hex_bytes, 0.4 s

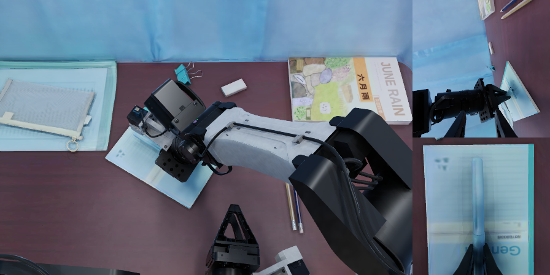R -90 676 285, -35 91 21, 52 0 85, 12. L 19 592 144, 6 17 98, -19 97 -16, 36. Camera 706, -4 90 43, 100 4 0

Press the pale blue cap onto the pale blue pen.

7DC8088708076AD809FFF8008008008008008009FB
